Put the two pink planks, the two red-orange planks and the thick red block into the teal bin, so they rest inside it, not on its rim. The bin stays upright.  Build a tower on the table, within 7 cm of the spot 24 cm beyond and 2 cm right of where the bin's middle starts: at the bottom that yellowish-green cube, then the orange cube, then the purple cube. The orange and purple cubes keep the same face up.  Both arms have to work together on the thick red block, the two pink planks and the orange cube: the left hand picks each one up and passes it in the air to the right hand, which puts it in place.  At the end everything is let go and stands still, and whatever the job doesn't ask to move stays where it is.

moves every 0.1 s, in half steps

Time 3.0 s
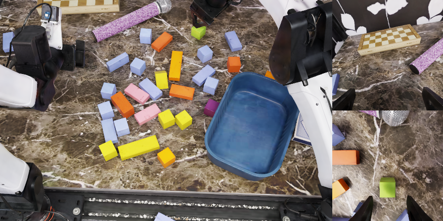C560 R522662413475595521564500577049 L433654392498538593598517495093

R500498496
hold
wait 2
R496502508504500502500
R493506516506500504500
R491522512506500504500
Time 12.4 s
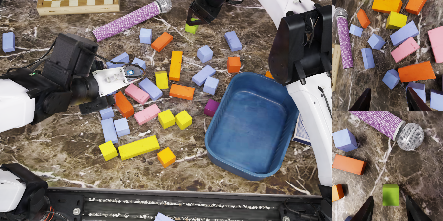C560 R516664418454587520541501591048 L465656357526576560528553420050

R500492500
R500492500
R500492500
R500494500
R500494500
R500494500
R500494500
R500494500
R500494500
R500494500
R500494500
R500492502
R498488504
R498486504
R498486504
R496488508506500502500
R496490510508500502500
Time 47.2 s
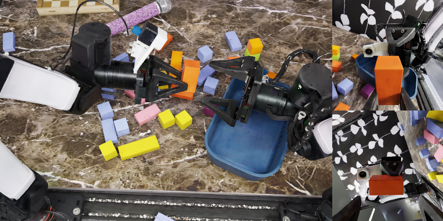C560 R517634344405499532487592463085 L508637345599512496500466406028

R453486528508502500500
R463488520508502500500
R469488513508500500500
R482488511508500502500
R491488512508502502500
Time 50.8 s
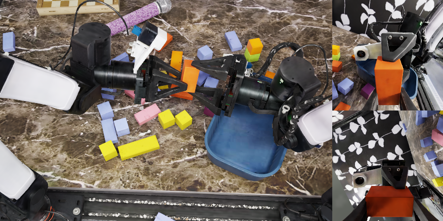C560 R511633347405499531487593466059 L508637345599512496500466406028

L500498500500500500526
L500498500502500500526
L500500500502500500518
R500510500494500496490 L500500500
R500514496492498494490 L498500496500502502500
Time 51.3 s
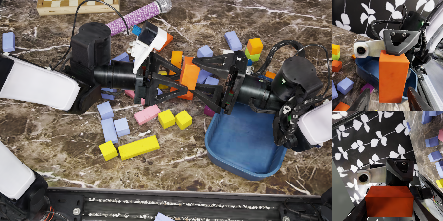C560 R511631347405496531485594469059 L508637345599512496501465406052

R502514494492498494490 L496502492500504502500
R511516487492496494490 L481502489498506502500
R519520481492494494490 L467500485496508502500
R537554480475494481490 L448506498488494511500
R549588480460496468490 L434516509481480517500
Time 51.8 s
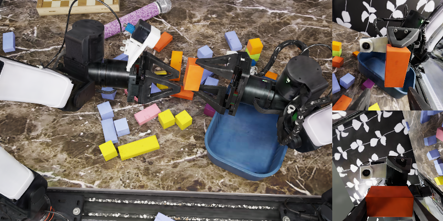C560 R513631346405498531488594467059 L503636346599514497503462408052

R567606483451500444490 L431542513464456538500
R577618480449502424490 L431570515446434554500
R591596482462502406490 L436588507429418569506
R607576485473502389490 L436600501417406576506
R626568486480502371490 L440602493410402580510
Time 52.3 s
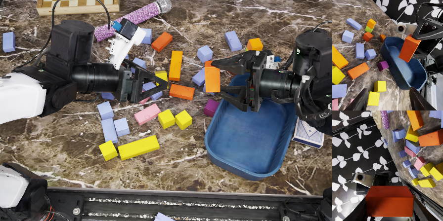C560 R524637350412531535514589457059 L495642348586545525549445432059

R645562485483500353490 L436590495410398582507
R659564481481498341490 L432578491412396584511
R671568474476496331490 L427578483412396586508
R673574468470496331490 L425580475412398586506
R666584462463498338490 L425574469414398588500
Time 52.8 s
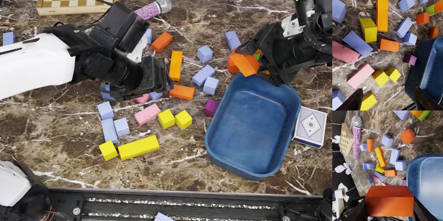C560 R542637358458580542569558458059 L492650349541588524591458500072

R634590456462498364490 L435566475425404577500
R610576463467498387490 L447556480437412569500
R581560468474498421490 L451554480454432552500
R557548475482498447490 L455550482470452539500
R545538472484500467490 L457538476481472529500
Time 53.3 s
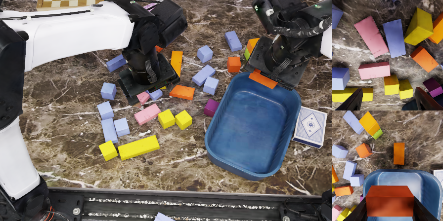C560 R553647357503594533589513455059 L490660350508600504588491547073

R535534470485500477490 L461526478487484523500
R531532469483500481490 L467514481491492518500
R527532467481498483490 L469512483493496516500
R525530467481498485490 L469512483493498516500
R525530467481498487490 L469512485493498516500
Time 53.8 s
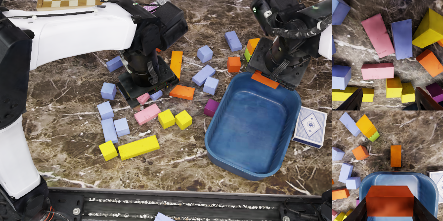C560 R554648357507594534589510455059 L490661350507600502586493551073

R523530467481500487490 L469512483493498516500
R523530467481500487490 L469512483493498516500
R523526469483500487490 L473510485495500514500
R517518475488500491490 L479508489496500510500
R511508483494500494490 L488506493496500506500
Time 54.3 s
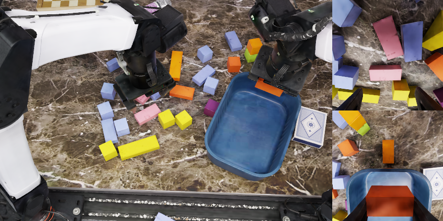C560 R557651354512596527589502455059 L487662348501600501585499552073

R506502494 L492504494
L496504494
L498502496
hold
hold
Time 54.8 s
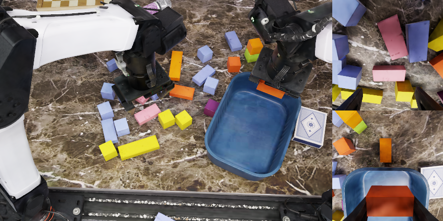C560 R558651353513596526589500455059 L486663348499600499585501552073

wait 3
R494504508504500502490 L506504504502500498500
R491510516506500504490 L508508508504500496500
R491536516506500504490 L508520508
R489558517506500504490 L508532508
R490572510 L510538508
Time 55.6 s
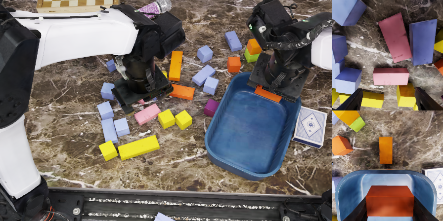C560 R558658353513596526589500455059 L485666347499600499585501552073

R491568512 L510540510
R489554517506500504490 L513538511
R489546519506500504490 L510534510504500496500
R491536514 L508528508
R494528508502500502490 L506520508502502498500
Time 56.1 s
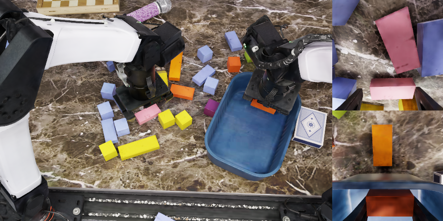C560 R558669352513596525589500455059 L485672347499600499585502552073

R494516506 L506520506
R492508508 L508512506
R494504508 L508504508
R494504506 L506502508
R494504504 L506502506
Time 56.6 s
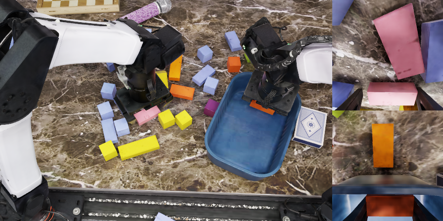C560 R558670353513596526589500455059 L485674347499600499585502552073

R496504504 L506502506
R496502504502500502514 L506502506502502498475
R496500502502500502512 L504502504502502498475
R498502500500500502509 L502502502500502500486
L502502502500500500490
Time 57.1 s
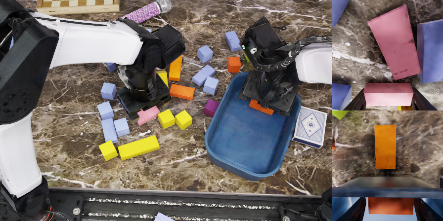C560 R557670353512596527589501455071 L486674347499600499586501552059

L502502502500500500490
L500502502500500500490
R502498494498500500500 L498498498
R504494490496500498500 L496494496498500502490
R505474486494500498500 L494478492496500504490
R507454484492500496500 L492460490496500504490
R494420496500498504500 L502436494496500496490
R481392513511494514500 L516414499499502486490
